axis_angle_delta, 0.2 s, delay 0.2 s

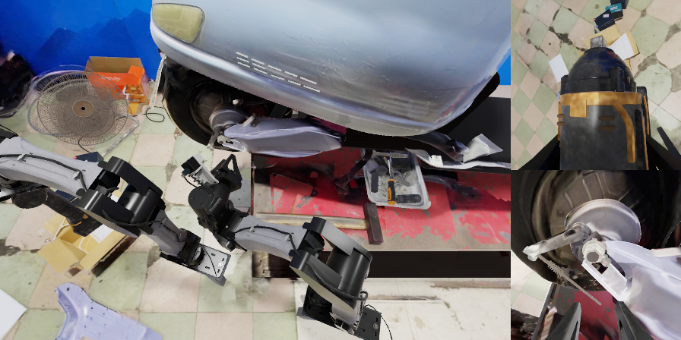R 240 198 230, 98 19 -6, 17 -66 73, 36. L -20 631 261, -2 53 -85, 79 -51 -34, 65. Camera -83 -2 812, 48 17 -86, 34 -94 0

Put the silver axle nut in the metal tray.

right position: 0.6 2.9 1.7; rotation: 0.60 -0.32 0.73 5.6; gripper: 3.6
left position: 0.0 0.7 0.5; rotation: 1.00 0.07 0.00 2.0; gripper: 2.4
